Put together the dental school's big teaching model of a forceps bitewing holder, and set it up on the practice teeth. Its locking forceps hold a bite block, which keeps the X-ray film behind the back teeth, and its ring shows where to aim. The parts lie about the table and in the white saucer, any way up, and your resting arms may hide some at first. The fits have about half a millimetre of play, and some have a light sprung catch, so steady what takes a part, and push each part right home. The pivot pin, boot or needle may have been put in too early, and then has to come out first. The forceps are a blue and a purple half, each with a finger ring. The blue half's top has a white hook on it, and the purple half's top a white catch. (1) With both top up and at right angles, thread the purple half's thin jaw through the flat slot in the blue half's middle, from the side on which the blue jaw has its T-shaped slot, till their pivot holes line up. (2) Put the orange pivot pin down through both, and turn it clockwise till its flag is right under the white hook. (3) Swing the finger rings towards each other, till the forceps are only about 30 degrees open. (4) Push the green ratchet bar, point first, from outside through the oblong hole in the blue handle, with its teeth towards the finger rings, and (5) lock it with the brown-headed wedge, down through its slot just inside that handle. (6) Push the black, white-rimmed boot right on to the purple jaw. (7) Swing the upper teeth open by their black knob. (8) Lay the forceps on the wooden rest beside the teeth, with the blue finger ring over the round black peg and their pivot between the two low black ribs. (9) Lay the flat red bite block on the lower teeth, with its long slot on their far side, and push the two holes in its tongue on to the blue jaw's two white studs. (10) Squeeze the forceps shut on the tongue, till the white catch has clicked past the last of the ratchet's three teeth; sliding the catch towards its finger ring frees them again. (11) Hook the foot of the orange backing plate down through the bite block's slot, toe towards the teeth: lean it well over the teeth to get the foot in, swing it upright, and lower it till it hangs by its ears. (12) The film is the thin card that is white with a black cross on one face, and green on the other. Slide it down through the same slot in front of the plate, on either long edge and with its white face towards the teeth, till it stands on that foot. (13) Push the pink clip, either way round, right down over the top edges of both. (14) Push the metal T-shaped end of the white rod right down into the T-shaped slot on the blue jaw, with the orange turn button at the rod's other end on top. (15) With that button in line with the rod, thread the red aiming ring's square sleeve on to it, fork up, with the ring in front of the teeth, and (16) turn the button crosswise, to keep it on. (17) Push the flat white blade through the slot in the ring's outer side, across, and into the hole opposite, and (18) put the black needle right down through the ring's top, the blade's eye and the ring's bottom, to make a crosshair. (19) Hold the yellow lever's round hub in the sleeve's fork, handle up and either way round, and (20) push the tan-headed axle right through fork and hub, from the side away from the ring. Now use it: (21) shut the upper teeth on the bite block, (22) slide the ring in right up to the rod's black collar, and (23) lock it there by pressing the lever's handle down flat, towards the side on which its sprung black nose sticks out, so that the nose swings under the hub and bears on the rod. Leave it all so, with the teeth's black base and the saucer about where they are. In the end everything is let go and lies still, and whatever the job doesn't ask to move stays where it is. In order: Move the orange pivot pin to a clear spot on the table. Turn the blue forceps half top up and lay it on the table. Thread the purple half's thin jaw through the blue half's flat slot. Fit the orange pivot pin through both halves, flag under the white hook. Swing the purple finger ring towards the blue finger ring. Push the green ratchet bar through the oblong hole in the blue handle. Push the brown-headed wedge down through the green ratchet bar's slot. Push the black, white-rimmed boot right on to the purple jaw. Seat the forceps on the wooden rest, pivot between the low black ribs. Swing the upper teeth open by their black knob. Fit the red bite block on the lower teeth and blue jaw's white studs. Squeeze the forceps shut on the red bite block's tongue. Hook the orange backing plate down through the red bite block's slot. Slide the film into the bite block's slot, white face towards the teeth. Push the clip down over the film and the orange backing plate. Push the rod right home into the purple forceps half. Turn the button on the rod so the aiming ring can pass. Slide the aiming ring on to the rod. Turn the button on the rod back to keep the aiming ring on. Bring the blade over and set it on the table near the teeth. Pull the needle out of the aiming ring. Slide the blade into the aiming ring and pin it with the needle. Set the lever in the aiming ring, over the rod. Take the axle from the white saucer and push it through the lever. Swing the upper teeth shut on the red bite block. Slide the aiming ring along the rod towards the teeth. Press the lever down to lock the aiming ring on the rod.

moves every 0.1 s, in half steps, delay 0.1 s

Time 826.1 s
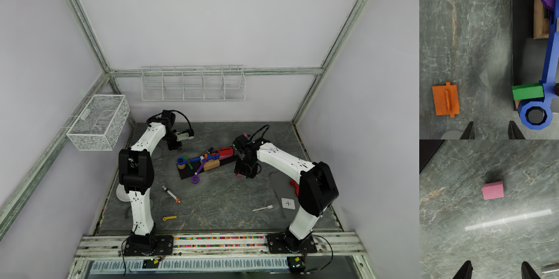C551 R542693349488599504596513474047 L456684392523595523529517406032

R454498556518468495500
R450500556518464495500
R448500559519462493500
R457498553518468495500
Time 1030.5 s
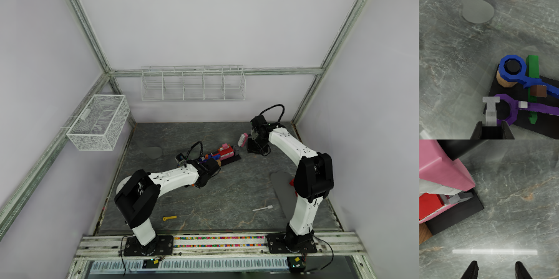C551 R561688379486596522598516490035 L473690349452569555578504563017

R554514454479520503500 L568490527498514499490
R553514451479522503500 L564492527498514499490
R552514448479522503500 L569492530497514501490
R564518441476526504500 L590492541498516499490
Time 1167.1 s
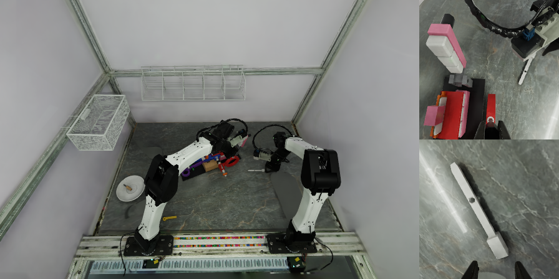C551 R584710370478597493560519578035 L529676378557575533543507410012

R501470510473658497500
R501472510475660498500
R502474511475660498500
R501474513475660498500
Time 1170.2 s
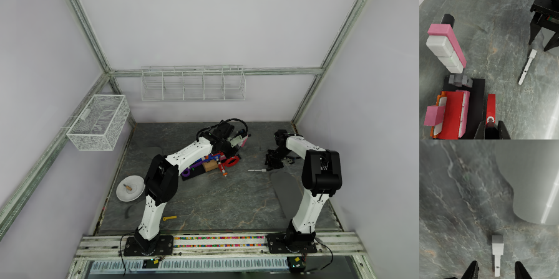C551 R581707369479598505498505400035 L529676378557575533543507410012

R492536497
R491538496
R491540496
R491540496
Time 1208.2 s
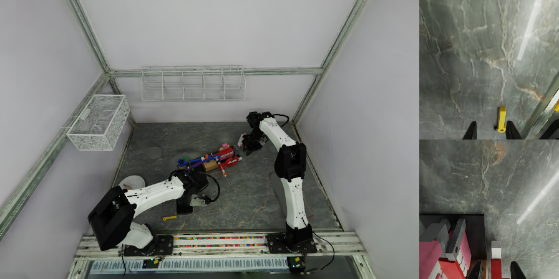C551 R553695385478597494540504408027 L469698315484599499508500400028

L469504478498500518500
L470504481496500517500
L470504481497500515500
L470502481496500517500
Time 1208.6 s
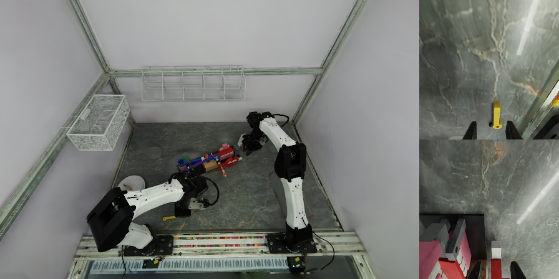C551 R553695385478597494540504408027 L468699312481598498507499400028

L469502478496502517500
L471502479496502517500
L471502482497500515500
L475500487497500515500
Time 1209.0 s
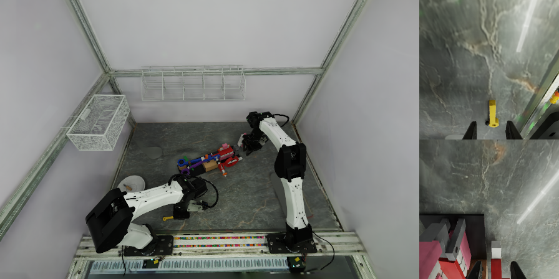C551 R553695385478597494540504408027 L466700311479598497506498400028

L479498491499500513500
L479498491499500513500
L479498491499500513500
L479498491499500513500
L483500494498498511500
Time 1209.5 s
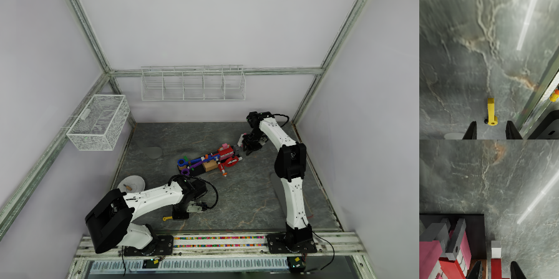C551 R553695385478597494540504408027 L465700310477597498505499400028

L487500494497498508500
L492502497
L497502498
hold
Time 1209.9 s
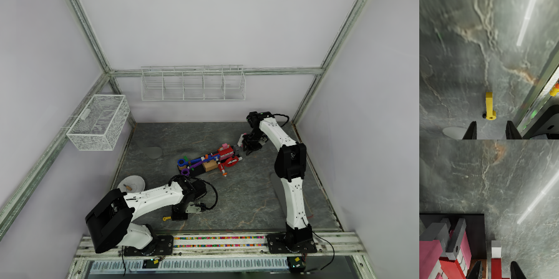C551 R553695385478597494540504408027 L464700309474596497506498400028

hold
hold
hold
L501518506502498497500
L500532507505496496500
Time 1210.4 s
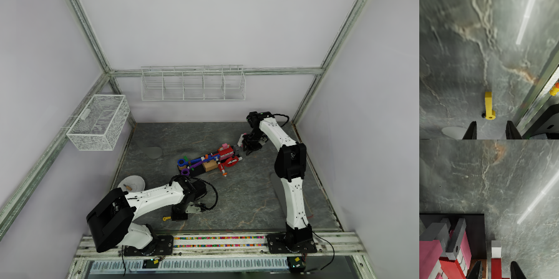C551 R553695385478597494540504408027 L464700309473596496506498400028

L501540510506496494500
L506534513507496493500
L508528517507496493500
L506524513506498494500
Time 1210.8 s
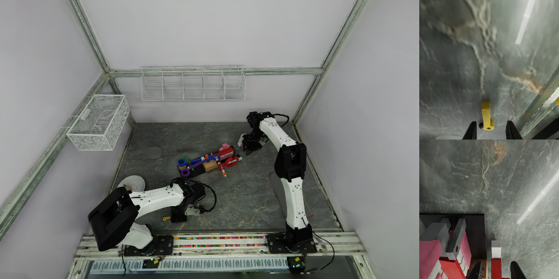C551 R553695385478597494540504408027 L463705309473596496508498400028

L501522510505498496500
L500522507
L502516508
L502514508502500497500
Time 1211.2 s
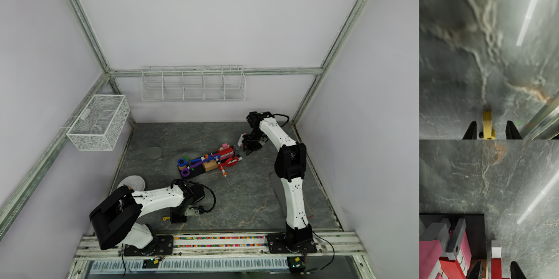C551 R553695385478597494540504408027 L462708309473596497508499400028

L500514507
L498514506
L500510504
L503506507
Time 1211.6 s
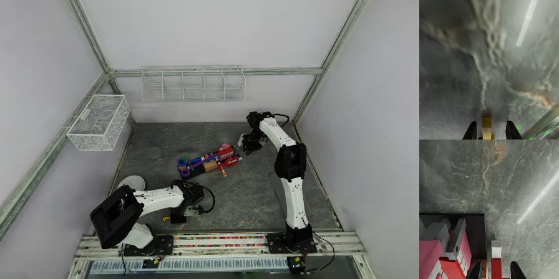C551 R553695385478597494540504408027 L461709308473596496509499400028

L505504508
L505504508
L503504507
L504504505
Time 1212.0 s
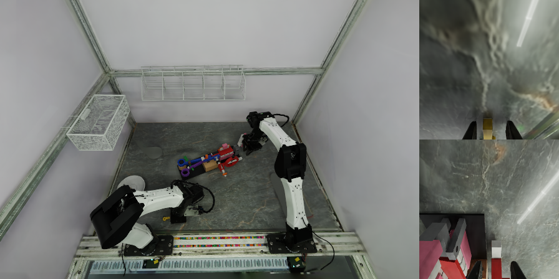C551 R553695385478597495540504408027 L461710309474596497509499400028

L502502504
hold
hold
hold
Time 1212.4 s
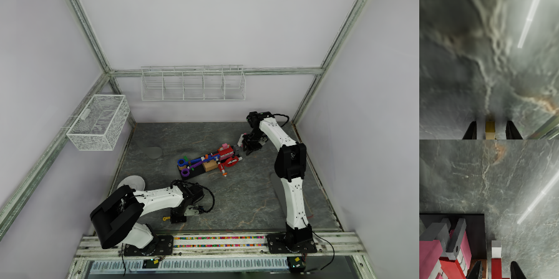C551 R553695385478597495540504408027 L462710309475597497508500400028

hold
L498500499499500502471
L498500499499500502471
L500500500499500502489
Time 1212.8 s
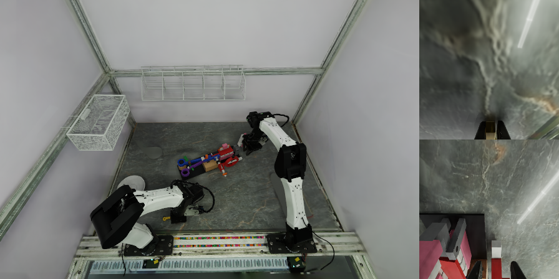C551 R553695385478597495540504408027 L461710309474597497508499400008

L500498500500500500493
L500498500500500500493
L500500500500500500493
R490484501510498499494 L489482495495502504493
R482470503522494500494 L478466490491506506493
R475456505532492499500 L468452487490510508493
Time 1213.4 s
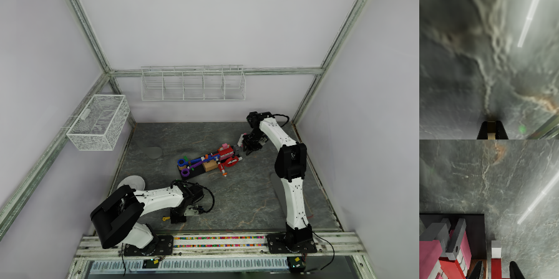C551 R553695385478597496540505409022 L460709309472596495508497400008

R468444513540490497500 L465442487488512507493
R460450503541488495500 L463430502492508497493
R459460490538486493500 L461420516493500488493
R461470482533488493500 L465420525495498482493
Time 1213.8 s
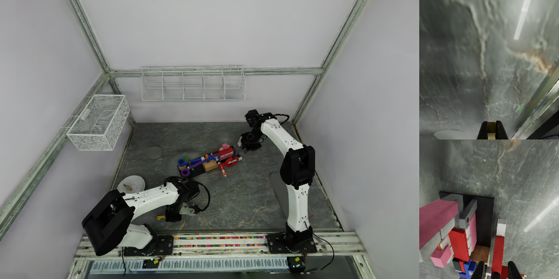C551 R547686381478597511547521414022 L455701310473596493508495400008

R464472489532490494500 L479424525495496478493
R469476497534492496500 L491432521493496477493
R472478499531492496500 L502434523495492475493
R472478499531492496500 L507432526497488472493
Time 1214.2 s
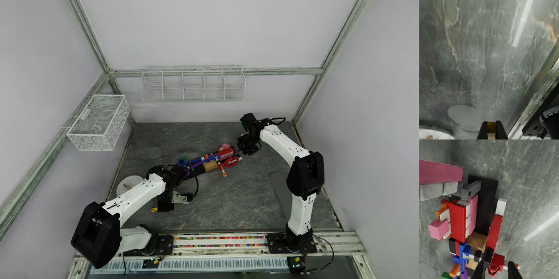C551 R542683375480595522554530421022 L450690317483598492515494401008

R469476499531492496500 L515434529498488470493
R469478497533492497500 L520438527496488469493
R467478496533492497500 L527442529496488469493
R467476496533492497500 L528444530496486469493
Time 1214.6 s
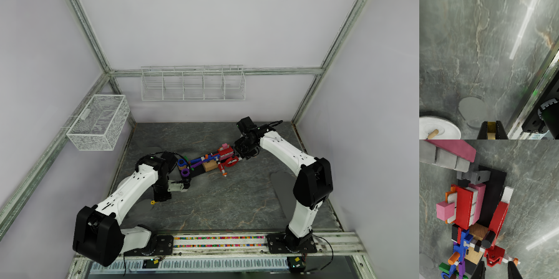C551 R538680370479592532559538429022 L449681324496600492523493403008

R468474498533492497500 L532444532497486467493
R467476500534492496500 L533444533497486467493
R468476498534492496500 L536446533497488467493
R468476498534492496500 L538446534500488467493
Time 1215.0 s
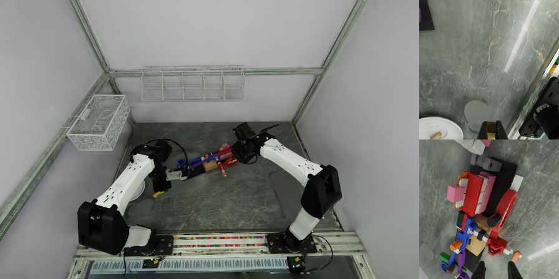C551 R533678366479588542564545438022 L451674330509599492531490405008

R468474498533492497500 L541446533500488467493
R468474498534492498500 L541444536501488465493
R468474498534492498500 L543444537501486465493
R466474497535492497500 L545444538501486465493
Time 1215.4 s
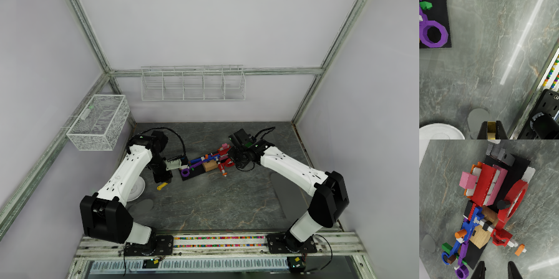C551 R529676361477583551568551448022 L454667337522597494535487407008

R461470494538490496500 L550440544503484462493
R456468491540488497500 L553434551503484459493
R457468489542488498500 L554432553504482457493
R458466495542490498500 L555436552505484458493
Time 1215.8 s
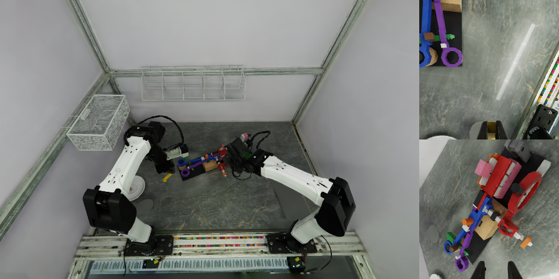C551 R524674356474575561573556462022 L458660345536593499539483410008

R463466498540492500500 L555442547507486459493
R462464500538492500500 L557444548509486460493
R463466498538494500500 L555444554511486460493
R455466485540490500500 L568446560516486456493
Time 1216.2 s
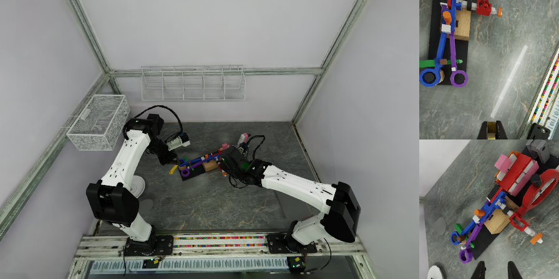C551 R519672352470566569576560475022 L463655351549587503543479412008

R447470471543484499500 L581448566520486454493
R456474479536488499500 L571456553520490461493
R459472486535490501500 L578482526515494465493
R462472490534492503500 L582508502511496469493
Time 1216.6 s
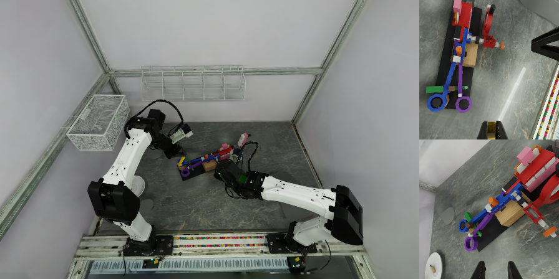C551 R512672345464557574580560492022 L469654358560579512546478414008

R461476482535492501500 L591518487512498470493
R465476487529494502500 L574494495517498473493
R468472491530494505500 L565488499520498477493
R468472494530494505500 L558494495517500480493
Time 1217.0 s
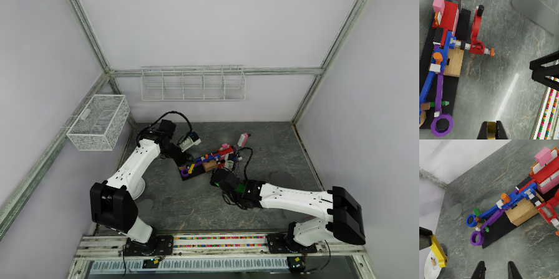C551 R508671342460548578581559504022 L479663353565576511546474415008

R466476490530494505500 L557510482512502484493
R464472486530494505500 L556512479511504486493
R468474494527496506500 L545500489513500487493
R469486492526496505500 L531484503515498488493
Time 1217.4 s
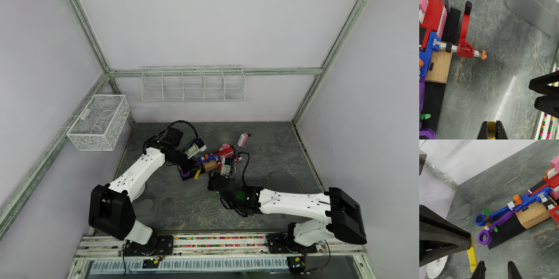C551 R505670338456539581580558516022 L485670348566574509544471415008

R469496492526496505500 L521472511515498488493
R469504489524496503500 L515468514516500489493
R469504492521496504500 L512470510514500490493
R474500495517498504500 L512472508513500491493
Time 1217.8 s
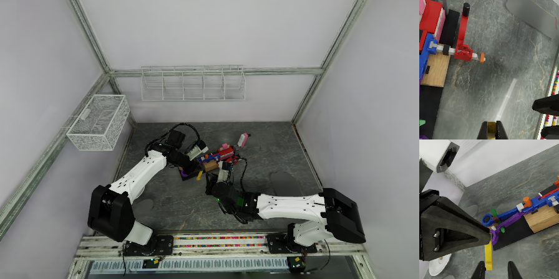C551 R502671336453532582580555524022 L487670349567573511544472415008

R479500499514500504500 L511472505513502491493
R482506498511500502500 L511476502510502492493
R484514495508500498500 L509484501506502494493
R484514495508500498500 L507494497
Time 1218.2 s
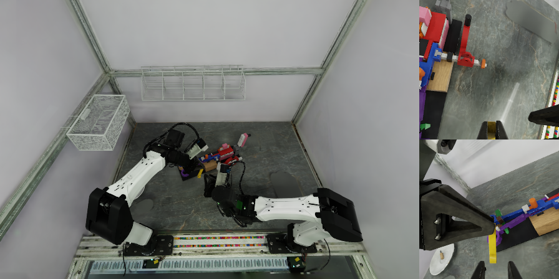C551 R500672335451529583579554528022 L487667350569571515544475414008

R488510497507500500500 L505500496
R490508501 L502500497
R491504503
R491504503
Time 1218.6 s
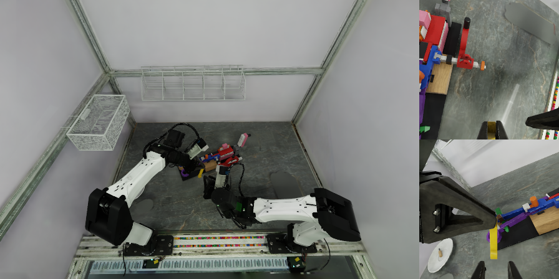C551 R500673334451528582579553529022 L488667349570570514543475413008

R491504503
R492506502
R492504502
R496500500
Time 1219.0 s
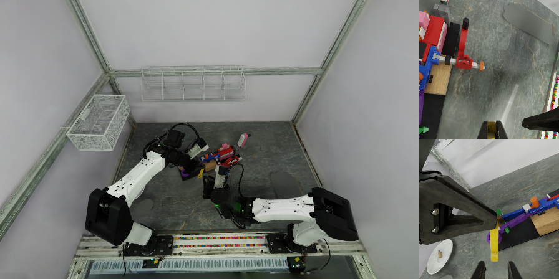C551 R499674335451527583580553529022 L488667349570570514543475413008

hold
hold
hold
hold
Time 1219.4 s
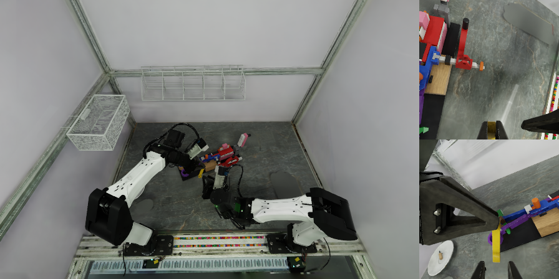C551 R499673335451526583579554529022 L488667349570570514543475413008

hold
R489506514
R482510524497498501500
R475510532
R474496529498496506500
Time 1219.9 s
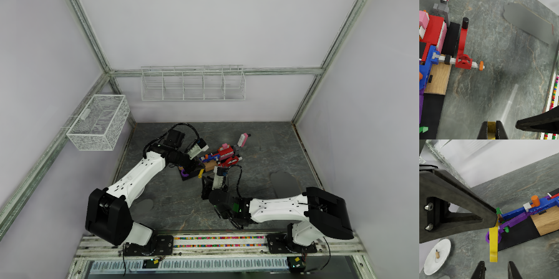C551 R498677336452528583581551529022 L488667349570570514543474413008

R475486524500496507500
R477486521500496507500
R479488522501498506500
R482490521
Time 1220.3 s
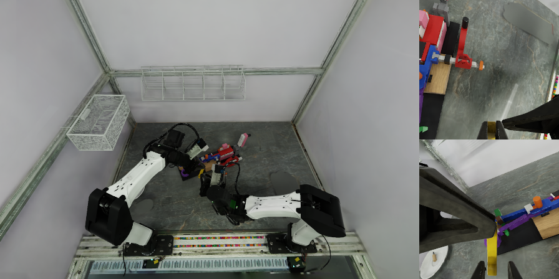C551 R496677340452528583580552529022 L488667349570570514543474413008

R485488516
R485488516
R485488519
R485488516
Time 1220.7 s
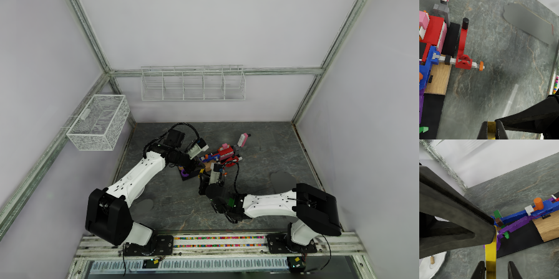C551 R495678341452528584581552529022 L488667349570570514543474413008

R487488513
R487486509
R488486507
R490486508
R490486508
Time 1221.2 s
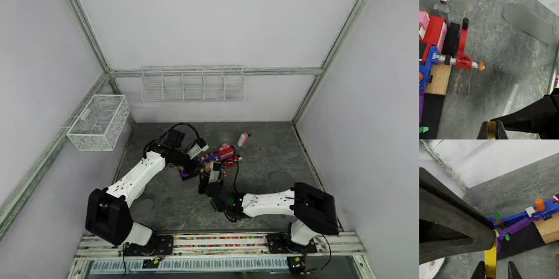C551 R494678342452527583580552529022 L488667349570570514543474413008

R491488506
R493492503
hold
hold
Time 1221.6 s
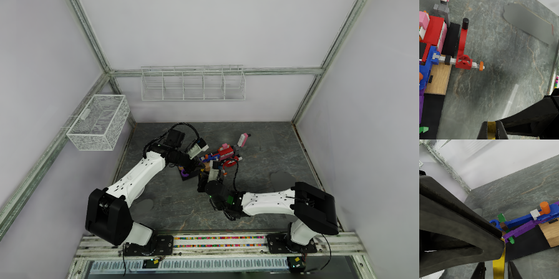C551 R493676343451526583579554530022 L488667349570570514543474413008

hold
hold
R502502501498502499478
R502500501498502499478
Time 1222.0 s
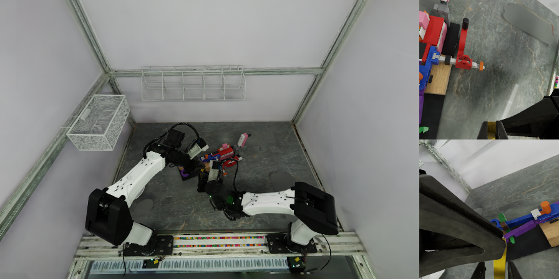C551 R494677343451527583579553529009 L488667349570570514543474413008

R500498500500500500491
R498500499499500502491
R498498499499500502491
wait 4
L500502500500500500514
L501502498500500500512
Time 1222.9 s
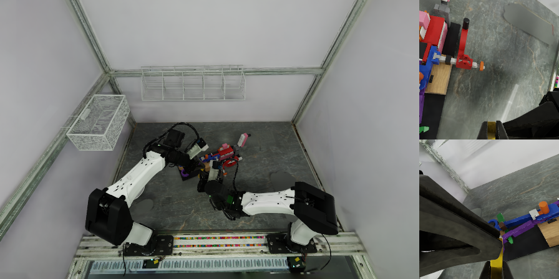C551 R494677343451527583579553529009 L488667349570570514543474413009

L503502499500500500510
R503504499
R504506498
R504506498
R503506499 L493496496
R504506500 L487492491497502501500
R504506500 L478488483496504502500
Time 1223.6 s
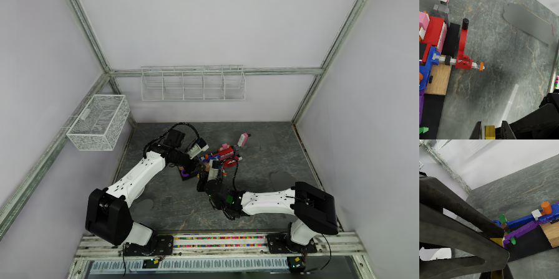C551 R493676343451527583579555529009 L488667349570570514543474413019

R504504500 L473482476494506501500
R504506500 L477482480
R504506500 L472464489501502498500
R503504499 L466446497507498497500
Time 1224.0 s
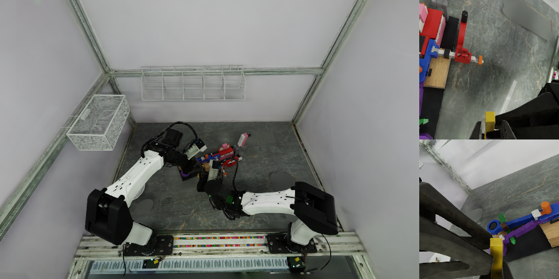C551 R493677343451527583579554529009 L485667348569572511542472414019

L471448501508498495500
L481462493505500496500
L493480486
L495488485
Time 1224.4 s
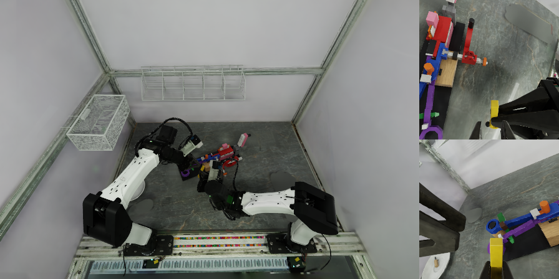C551 R493677343451527583579554529009 L482662349569571514544474414019

L495486490
L497486491
L497486493
L498486496
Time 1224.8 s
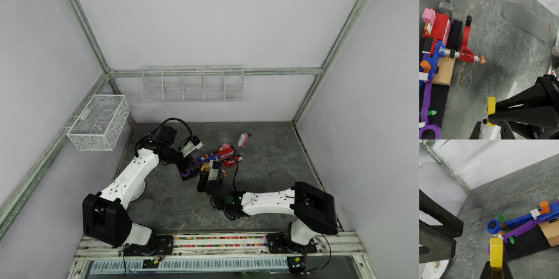C551 R493677343451527583579554529009 L481661348570571513543474414019

L498492499
hold
hold
hold
